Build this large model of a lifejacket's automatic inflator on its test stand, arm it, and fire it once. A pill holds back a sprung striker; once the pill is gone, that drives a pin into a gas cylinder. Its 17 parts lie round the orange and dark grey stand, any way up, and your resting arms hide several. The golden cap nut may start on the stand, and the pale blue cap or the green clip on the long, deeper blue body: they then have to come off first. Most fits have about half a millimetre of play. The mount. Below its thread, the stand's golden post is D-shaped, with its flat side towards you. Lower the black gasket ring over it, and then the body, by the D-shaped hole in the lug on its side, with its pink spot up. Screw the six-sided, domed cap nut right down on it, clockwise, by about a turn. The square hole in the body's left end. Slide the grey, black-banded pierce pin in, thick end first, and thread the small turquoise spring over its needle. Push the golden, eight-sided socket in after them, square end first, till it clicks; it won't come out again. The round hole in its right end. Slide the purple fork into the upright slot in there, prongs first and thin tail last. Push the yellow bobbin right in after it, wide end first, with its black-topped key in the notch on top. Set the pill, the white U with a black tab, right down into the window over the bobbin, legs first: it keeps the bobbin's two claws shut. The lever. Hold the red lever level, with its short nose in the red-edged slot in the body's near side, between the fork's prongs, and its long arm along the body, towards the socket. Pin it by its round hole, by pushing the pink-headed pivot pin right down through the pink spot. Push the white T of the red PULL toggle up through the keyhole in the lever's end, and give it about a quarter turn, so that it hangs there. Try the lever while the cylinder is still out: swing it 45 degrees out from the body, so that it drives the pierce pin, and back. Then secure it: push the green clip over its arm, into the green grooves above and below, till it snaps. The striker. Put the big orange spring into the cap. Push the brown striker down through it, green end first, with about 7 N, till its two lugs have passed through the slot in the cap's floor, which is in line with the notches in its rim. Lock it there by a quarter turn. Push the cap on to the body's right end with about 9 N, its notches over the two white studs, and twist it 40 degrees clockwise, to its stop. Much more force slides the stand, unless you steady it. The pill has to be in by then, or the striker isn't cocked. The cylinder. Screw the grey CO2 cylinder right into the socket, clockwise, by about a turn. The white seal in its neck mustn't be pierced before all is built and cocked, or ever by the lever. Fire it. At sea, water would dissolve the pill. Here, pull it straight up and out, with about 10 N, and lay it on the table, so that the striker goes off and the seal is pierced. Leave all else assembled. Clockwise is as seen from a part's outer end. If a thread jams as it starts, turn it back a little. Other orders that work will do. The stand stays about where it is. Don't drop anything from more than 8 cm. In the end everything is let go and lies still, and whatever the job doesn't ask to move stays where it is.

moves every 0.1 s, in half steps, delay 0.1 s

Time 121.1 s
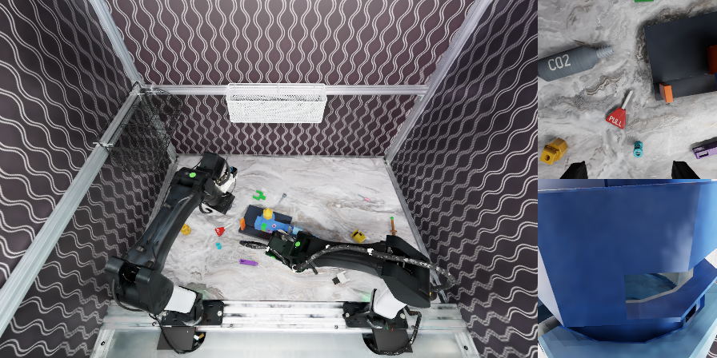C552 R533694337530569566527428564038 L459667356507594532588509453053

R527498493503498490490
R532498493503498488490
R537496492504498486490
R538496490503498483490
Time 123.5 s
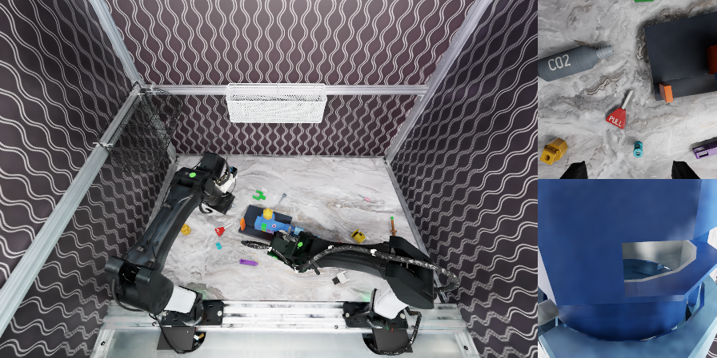C552 R535694337530570565525428565038 L459667356507594532588509453053

R525502494486500496490
R526502492485498498490
R525504489483498497490
R523506488483498497490
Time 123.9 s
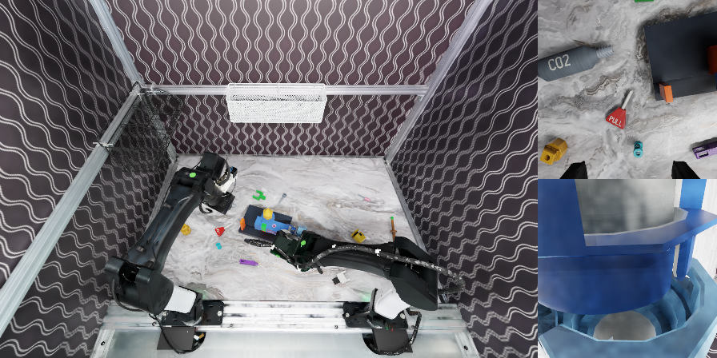C552 R538693337532570564525429566038 L459667356507594532588509453053

R518508490485498498490
R512510488486498501490
R511508490486498501490
R508508491487498502490
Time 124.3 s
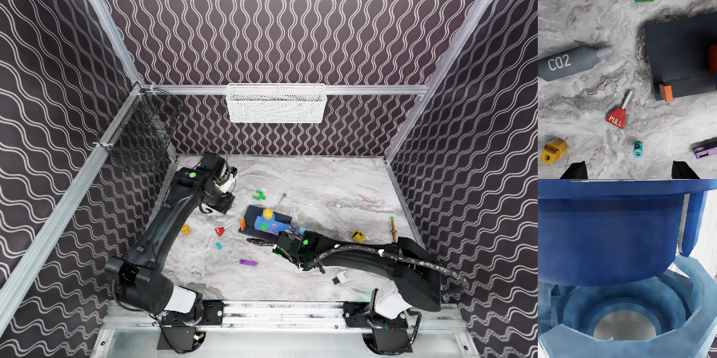C552 R539693336532571563524429567038 L459667356507594532588509453053

R507506492487498502490
R507506492490498501490
R503506495493498500490
R502504497
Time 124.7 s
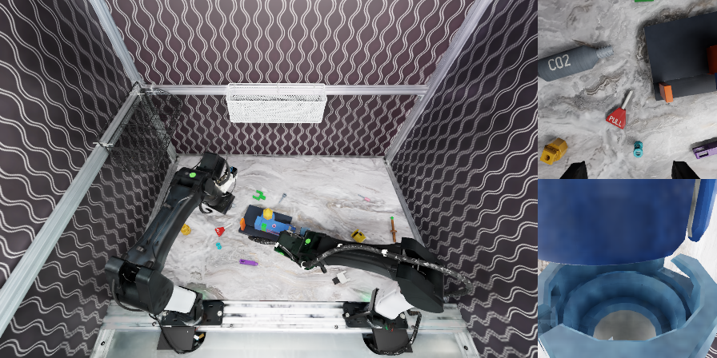C552 R540694336531574560524433570038 L459667356507594532588509453053

hold
hold
hold
hold
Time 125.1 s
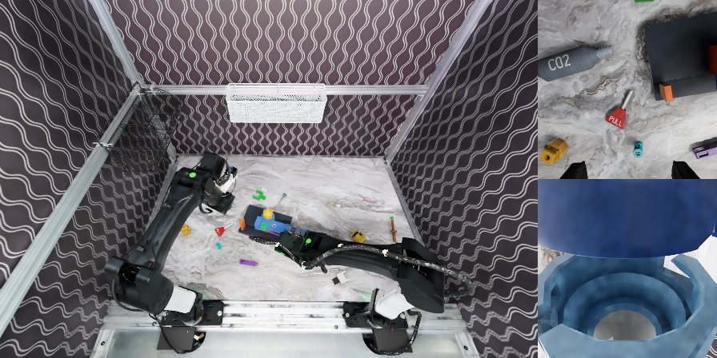C552 R540694335531574559523434571038 L459667356507594532588509453053

R526488495502500504490
R552478486503498506490
R551474504503494523490
R533474526504490537490
R510486550506486545490
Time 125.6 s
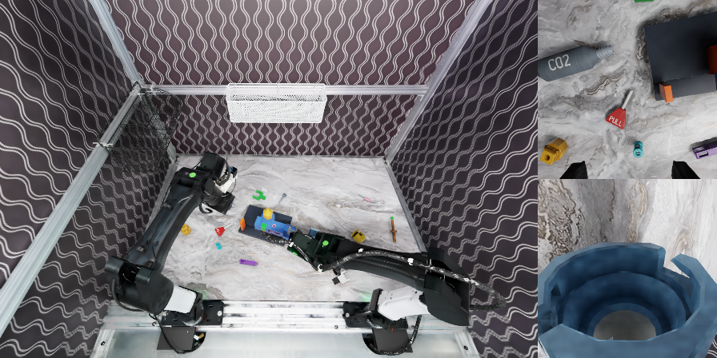C552 R551690335525576559530435570038 L459667356507594532588509453053

R494492561506480550490
R481494568506474552490
R474490573509472556490
R468486574514468559490
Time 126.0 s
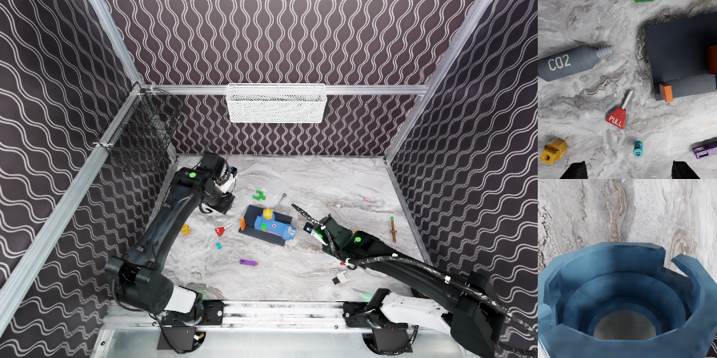C552 R558691341510580559541443571038 L459667356507594532588509453053

R464482576516466560490
R463476578519466562490
R461470582521466563490
R463468583525466564490
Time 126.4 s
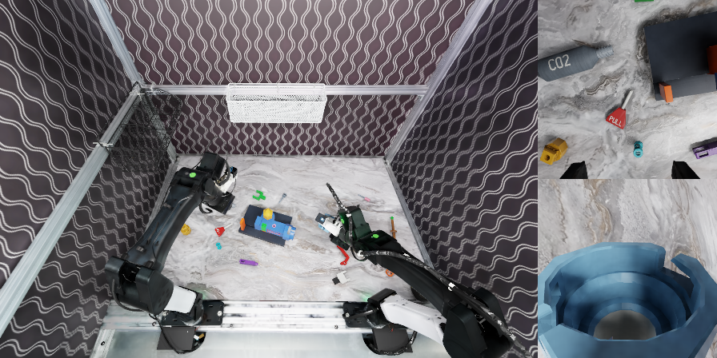C552 R563694349488580558551454573038 L459667356507594532588509453053

R464470581524464563490
R467470580525464564490
R469466581527464565490
R470462580528464563490
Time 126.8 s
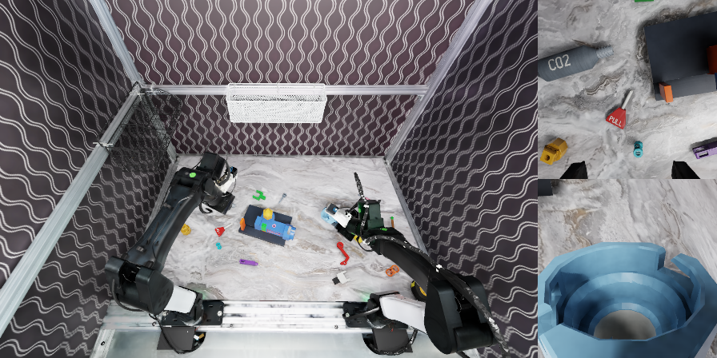C552 R567697360461571558559470576038 L459667356507594532588509453053

R473460577530466564490
R478454577531466562490
R482446582534468564490
R485440584535470562490
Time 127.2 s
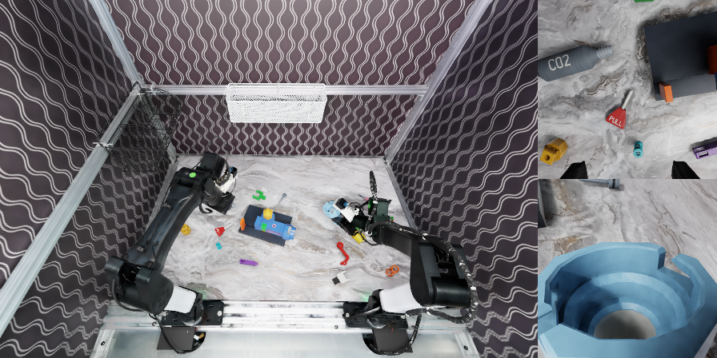C552 R569702368440557556560486579038 L459667356507594532588509453053

R489442582535470562490
R489444570532470556490
R491448559531472550490
R490450545527474541490
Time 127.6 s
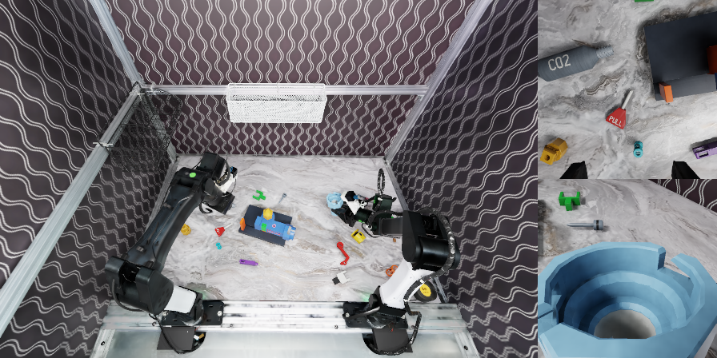C552 R571702379425536556559497581038 L459667356507594532588509453053

R491456534525476536490
R491462527522478529490
R494470522522480527490
R493476519520482521490
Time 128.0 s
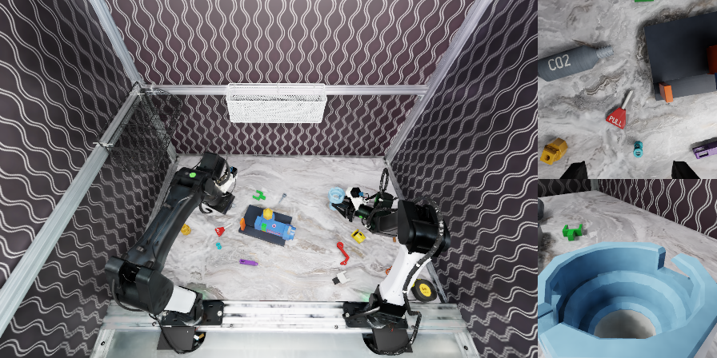C552 R572702383418521554555502583038 L459667356507594532588509453053

R495480516518484517490
R496486511516486512490
R495490509517488507490
R494496506516488505490
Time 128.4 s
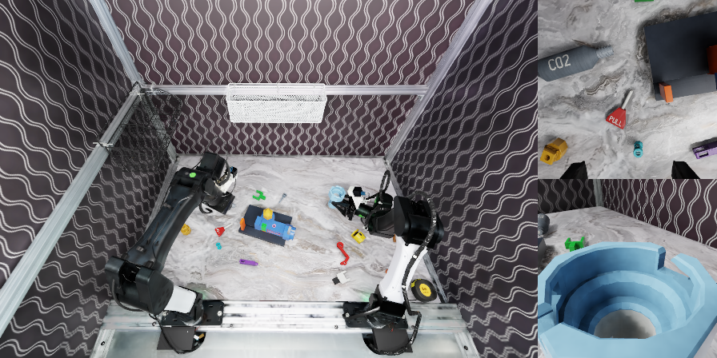C552 R572702385416515552554504584038 L459667356507594532588509453053

R494502503514488504490
R494504503512490503490
R495506504512490503490
R495500504511490502490
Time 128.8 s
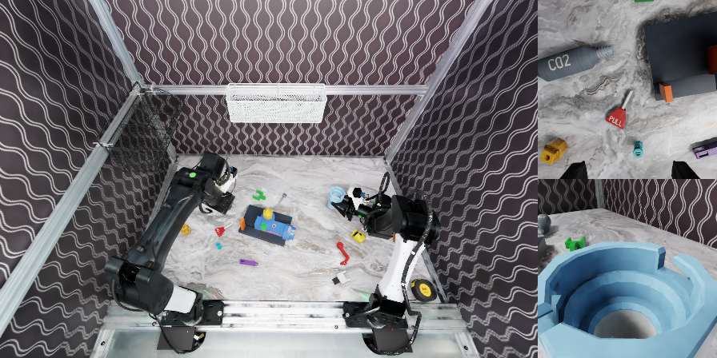C552 R572705385416513552553504585038 L459667356507594532588509453053

R495496504511490502490
R495492501511492502490
R495492501511492502490
R496494500511492502490
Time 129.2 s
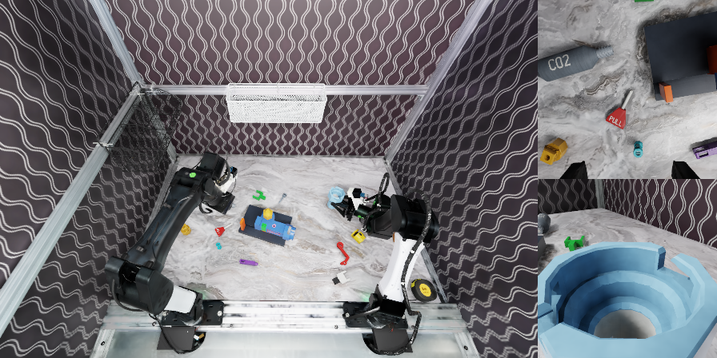C552 R572705386415513552553503585038 L459667356507594532588509453053

R496494500509492501490
R496496500509492501490
R497494501507494500490
R497496501
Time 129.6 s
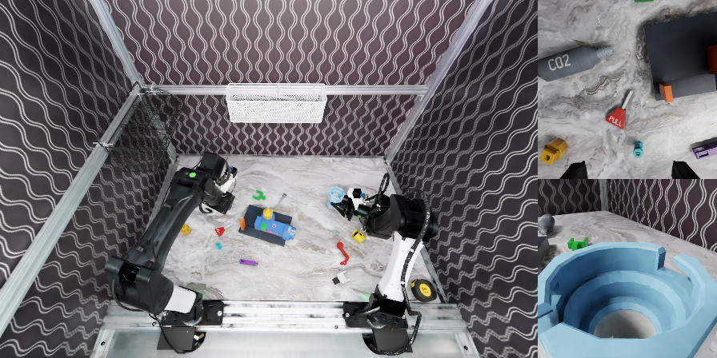C552 R572705386414511550550501587038 L459667356507594532588509453053

hold
hold
hold
hold
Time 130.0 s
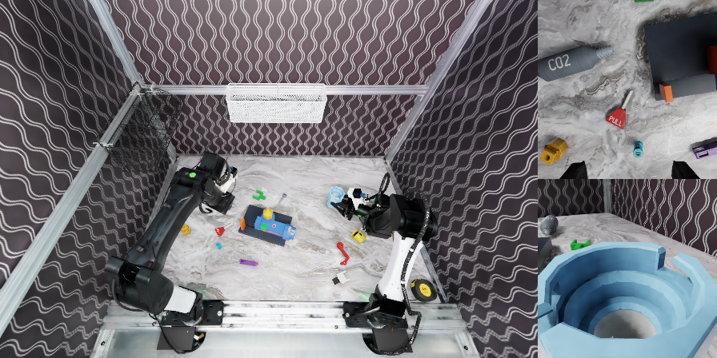C552 R571704386413510549549499587038 L459667356507594532588509453053

R500508500
R500514500
R500518500
R501518503
R501516503
R501514503
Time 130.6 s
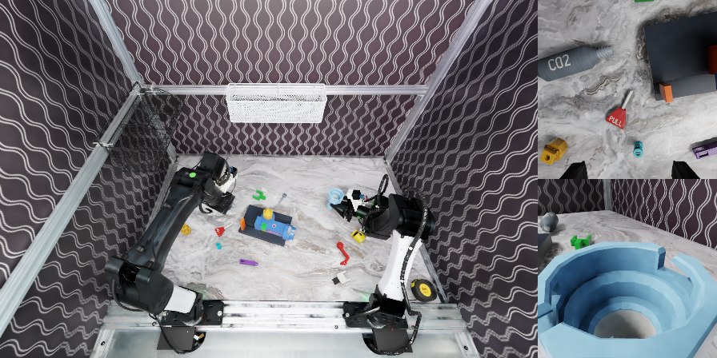C552 R571707386413510548549501587038 L459667356507594532588509453053

R501510503
R499504502
hold
hold
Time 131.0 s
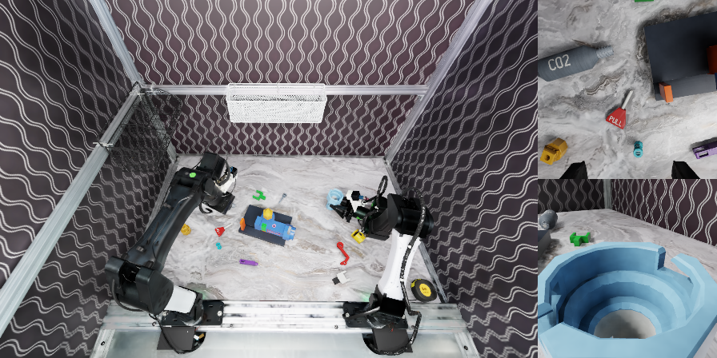C552 R571709386413510548549500587038 L459667356507594532588509453053

hold
hold
R502502501501502498540
R502502501501502498540
R510478494501502498536
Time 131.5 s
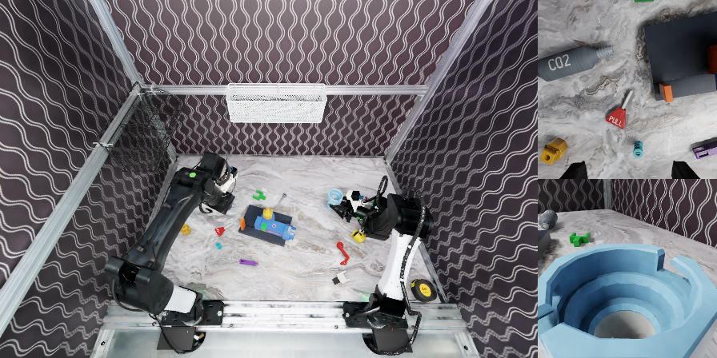C552 R571708386413510548549500587074 L459667356507594532588509453053

R520454486499502497505
R525444482498502496500
R522442478496500495500
R513462478491498495500
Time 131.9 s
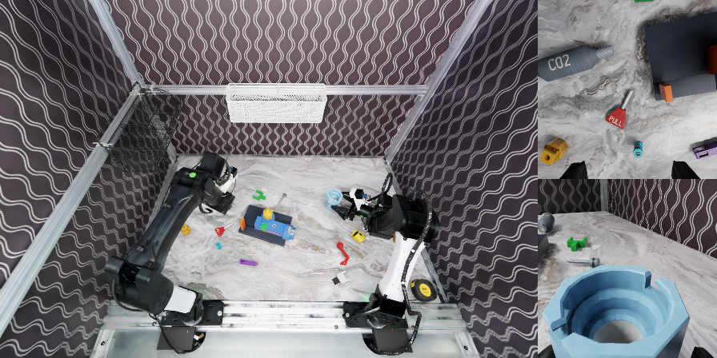C552 R575700386415511551551495586077 L459667356507594532588509453053

R506486471484496495500
R504496470481498496500
R505494468484498495500
R507492469487498495500
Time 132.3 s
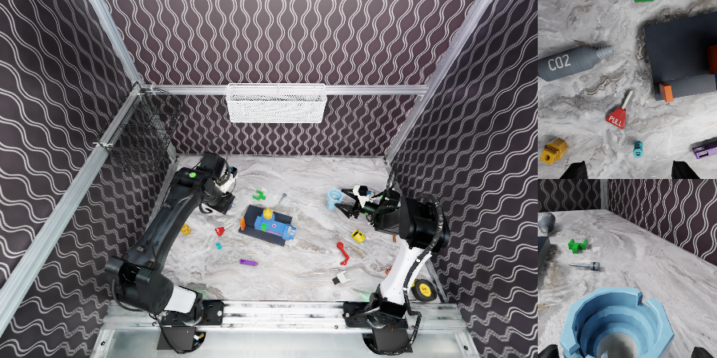C552 R576697384415515550550496586077 L459667356507594532588509453053

R506490471487498495500
R506490471485498494500
R505486473486498492500
R508482475487500490500
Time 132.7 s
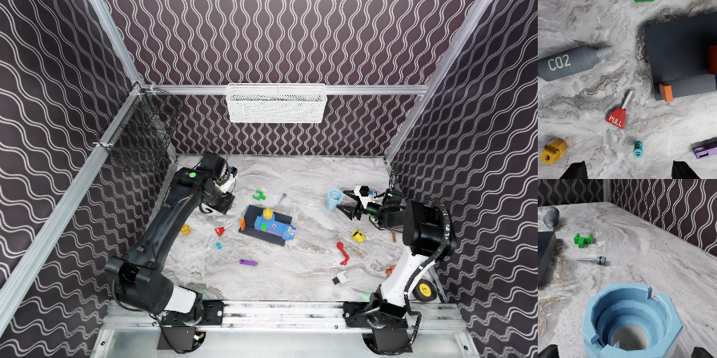C552 R577696381415520548549497587077 L459667356507594532588509453053

R508482475487500490500
R509484473487502490500
R510484471485502489500
R511482469485502489500
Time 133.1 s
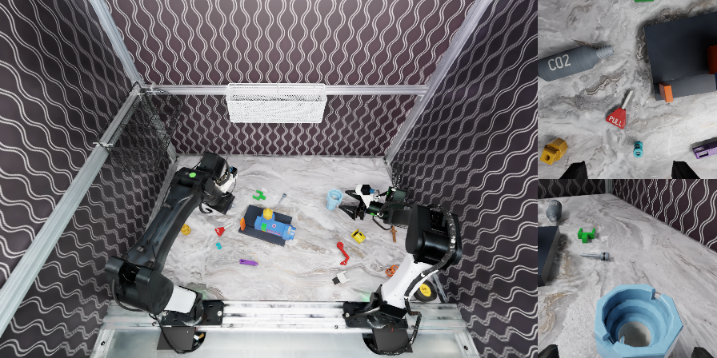C552 R578693379416526548549497587077 L459667356507594532588509453053

R512478468485502486500
R511476465485500486500
R512476460483500485500
R511476458481500484500
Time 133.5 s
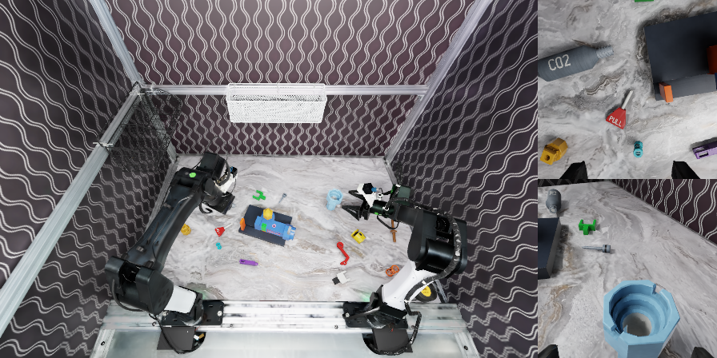C552 R581689377419534548549496587077 L459667356507594532588509453053

R511476453480500483500
R514470448481500489500
R517466447485500494500
R521462440488498497496
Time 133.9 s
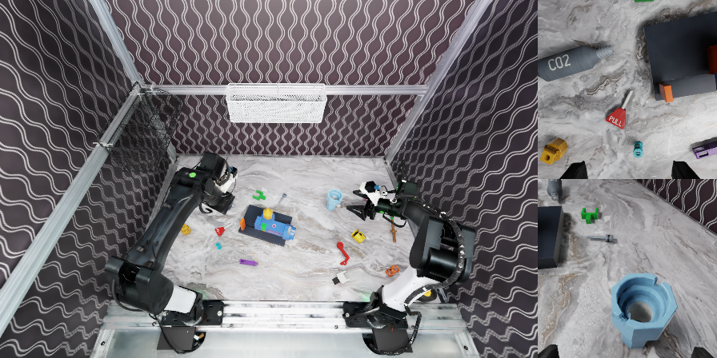C552 R584685373422542546549496587078 L459667356507594532588509453053

R521456436488496500500
R513450426488494500494
R505446417488492500500
R483448402488488500494
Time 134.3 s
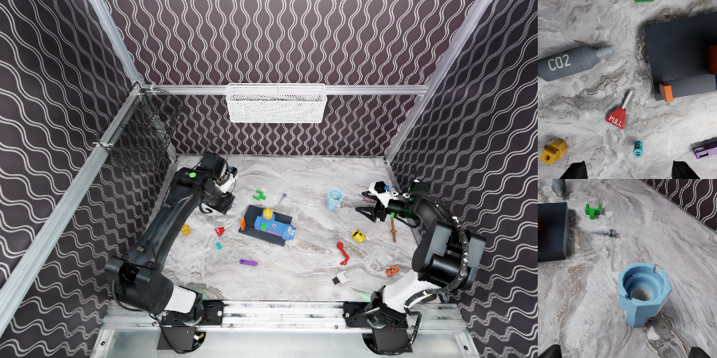C552 R589679367423545546549495587073 L459667356507594532588509453053

R470452394487486499495
R464460400486488501500
R451470402486486501500
R440480400484486500500
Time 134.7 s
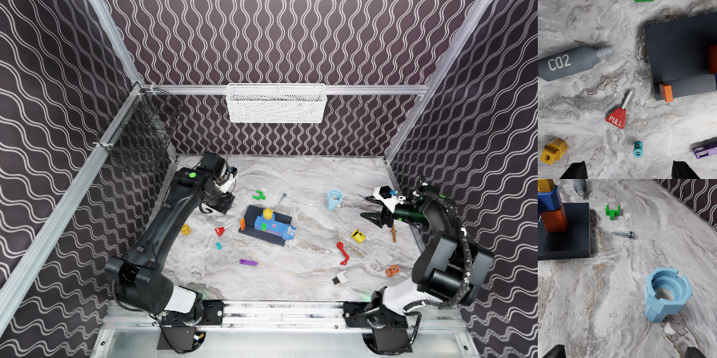C552 R587672358423547542544492589070 L459667356507594532588509453053

R430490394482486499500
R441496412480488502500
R435502418482488503493
R431512420480488502493
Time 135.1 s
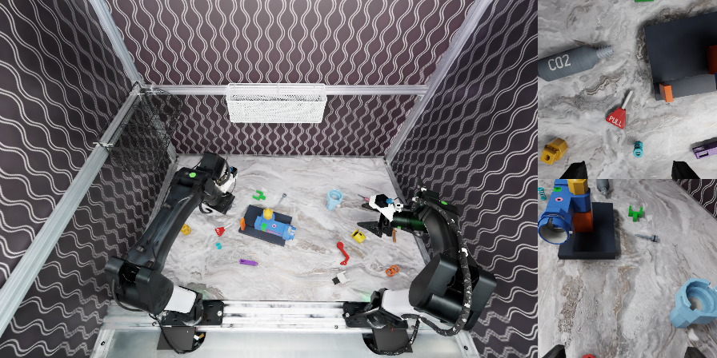C552 R579669347423551538538490592067 L459667356507594532588509453053

R418518410479488500495
R440510432483494502500
R444512442483496502500
R439522446481496501500
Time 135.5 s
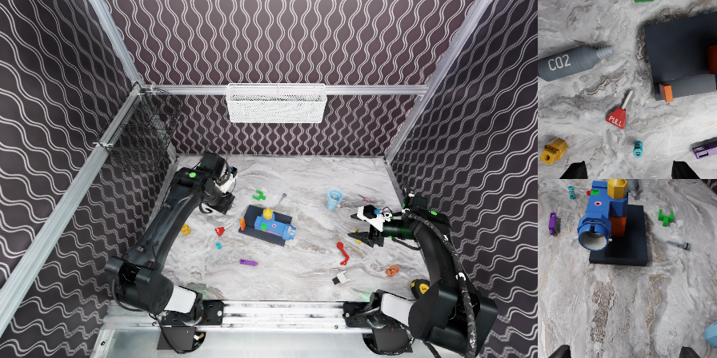C552 R569669338421553532531490594064 L459667356507594532588509453053

R424530437479494500500
R446520450481498501500
R452522460482502499493
R447530464482502499493
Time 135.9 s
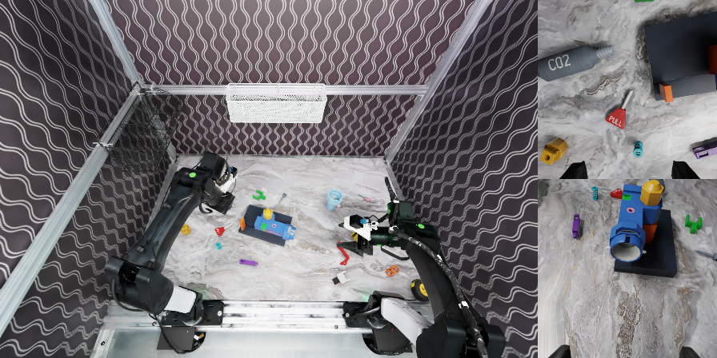C552 R559671331421555526526491596061 L459667356507594532588509453053

R443534459482500499500
R441532463485502498500
R440532472486504496500
R448532479486504496500
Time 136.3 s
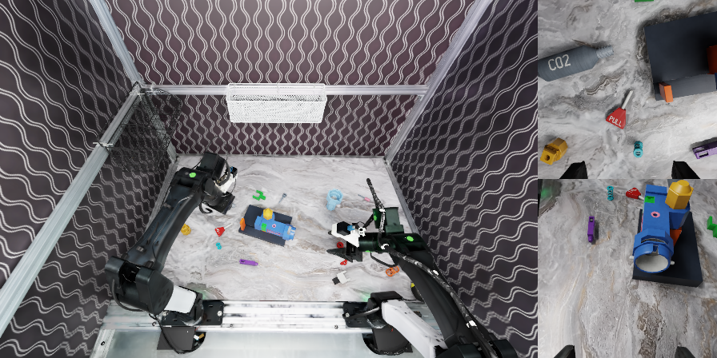C552 R547676324420557518519494598058 L459667356507594532588509453053

R447534483489506496493
R443536487491508495493
R447534487493506496495
R443534490495506497495
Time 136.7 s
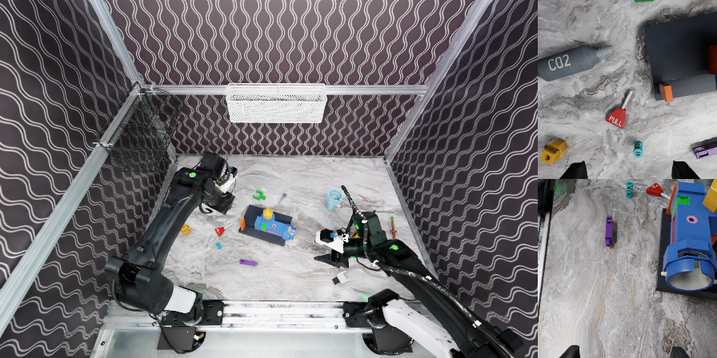C552 R536681319421560512513498599053 L459667356507594532588509453053

R441536498495508497495
R442538496496506495500
R438540499498506496500
R435538504499508497500
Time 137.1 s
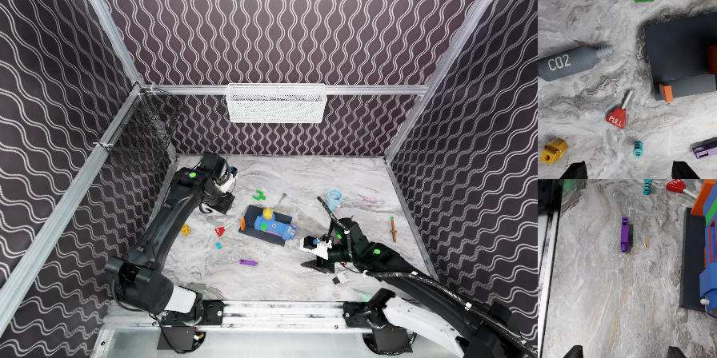C552 R526686317423563509512499599049 L459667356507594532588509453053

R438536503500506500500
R435538504500506500493
R433538507502506501493
R431536506502504501500
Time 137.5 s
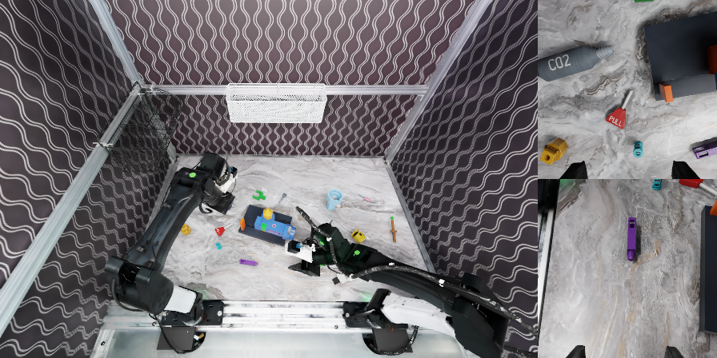C552 R516694316425566507510501599044 L459667356507594532588509453053

R429536514502504504495
R429526523505504508495
R429516526508504510500
R434502526509502512500
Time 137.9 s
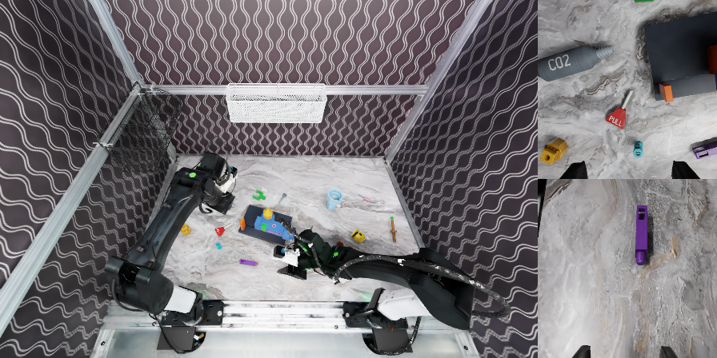C552 R507705316428570505509503600040 L459667356507594532588509453053

R451488520509502512500
R459488518506502510500
R466492515505502508500
R467500513503502506500
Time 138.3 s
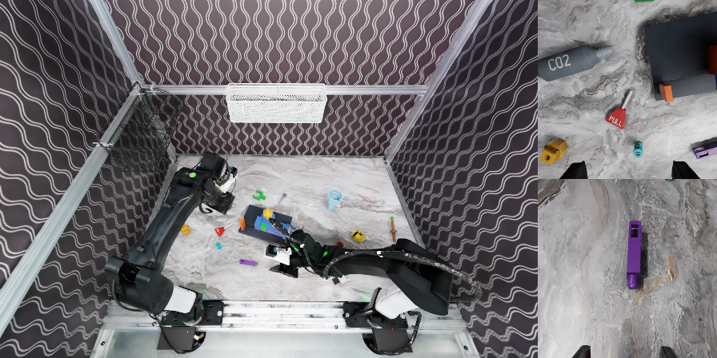C552 R501706319426567506509501600040 L459667356507594532588509453053

R472502509501502505500
R474500508
R474496508504502505500
R473496510504502505500
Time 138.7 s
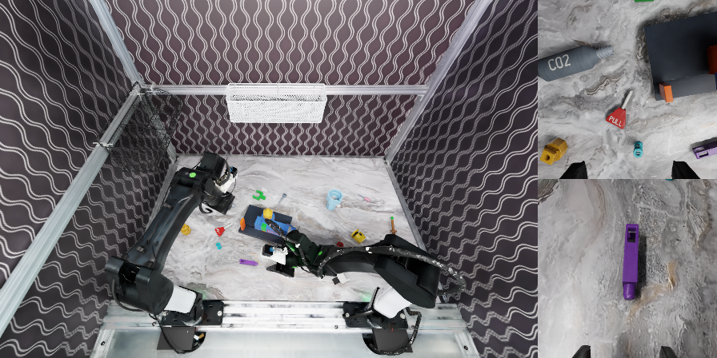C552 R499709320426567506509501600040 L459667356507594532588509453053

R474498508
R480496507
R485492505
R488488505
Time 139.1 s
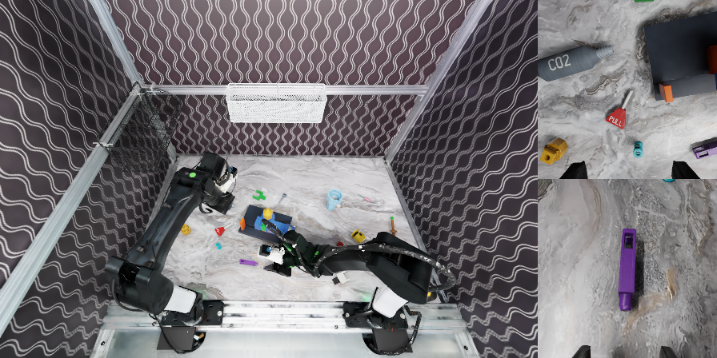C552 R497710320426567507509500600040 L459667356507594532588509453053

R488488505
R489490503
R492490502
R492492502
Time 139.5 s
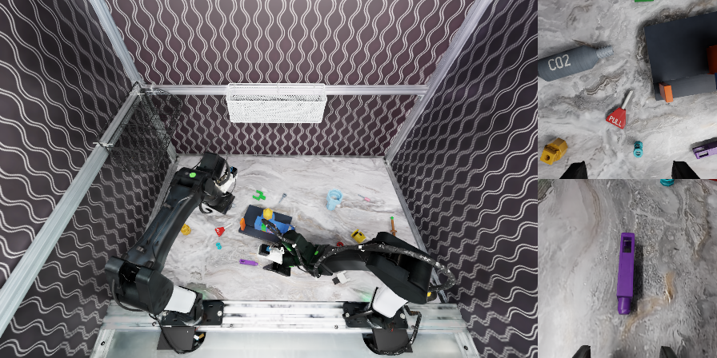C552 R496709320426566507510500600040 L459667356507594532588509453053

R495496501
R497496501
hold
hold
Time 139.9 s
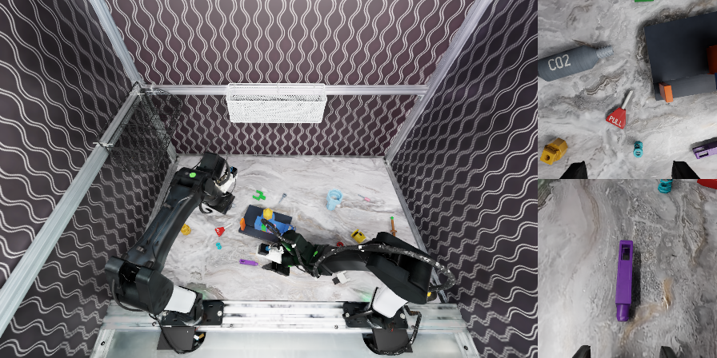C552 R495709321425566508510500599040 L459667356507594532588509453053

hold
R487514499
R474524501500502500500
R471526502
R472522504
R474512508501504503500
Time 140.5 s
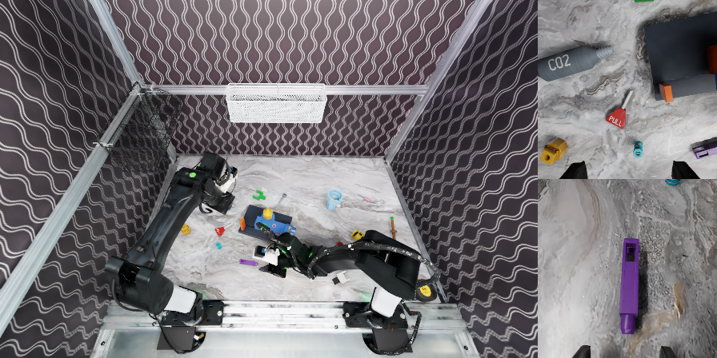C552 R492713320426567508510500599040 L459667356507594532588509453053

R474508508501504503500
R481508505
R488508505
R489508503
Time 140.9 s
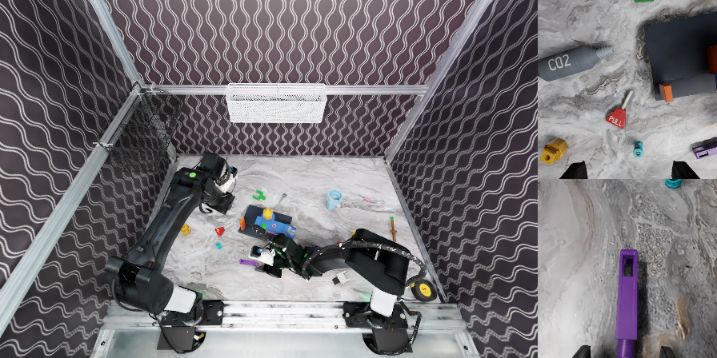C552 R489715321426567509512500599040 L459667356507594532588509453053

R488510505
R486510504
R486510504
R492506502
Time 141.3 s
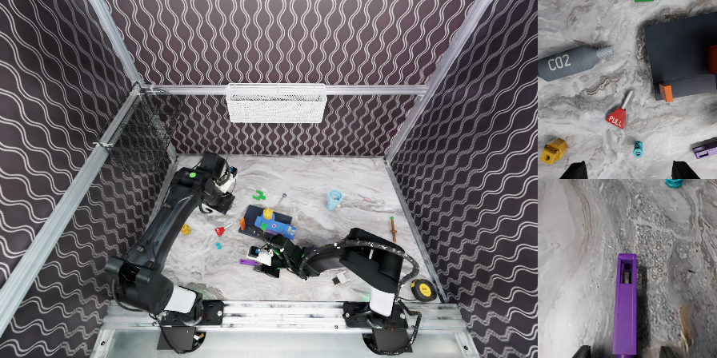C552 R487717321426567509512500599040 L459667356507594532588509453053

R496502502
hold
hold
hold
R499502502500500500460
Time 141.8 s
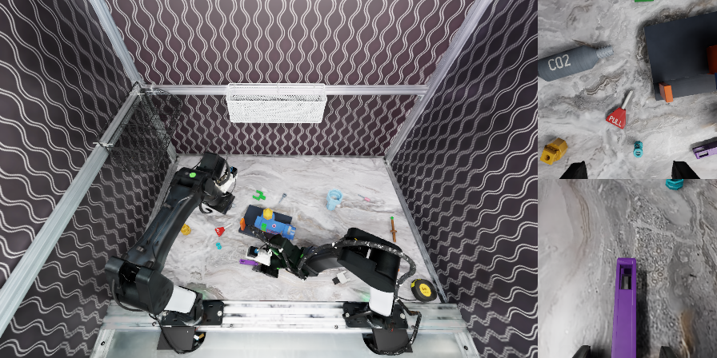C552 R486717321426566509512500599040 L459667356507594532588509453053

R500504500500500500460
R500504500500500500483
R500502500500500500489
R502502501500500500489
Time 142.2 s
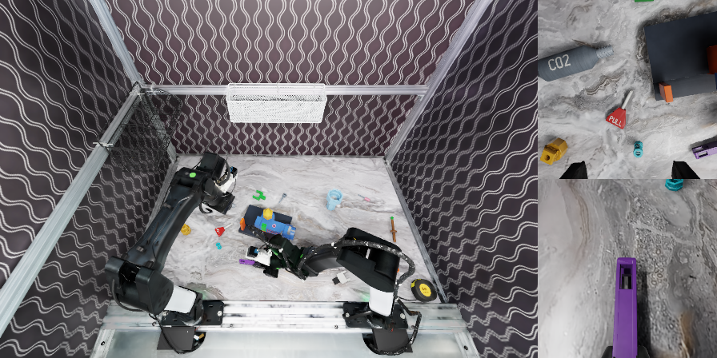C552 R486717321425566509512500599011 L459667356507594532588509453053

R503502499500500500489
R505470491
R510438483
R538416455499502497490
R562400430
R588424438499506495490
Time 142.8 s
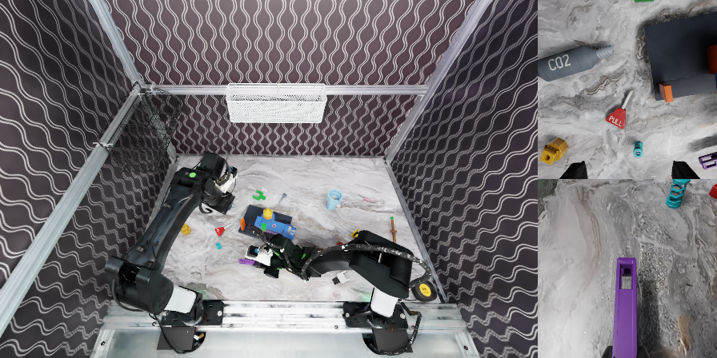C552 R487708318424564510512499599011 L459667356507594532588509453053

R601460458495508488490
R604484480494510483490
R586502488494510483490
R586500495495508485490
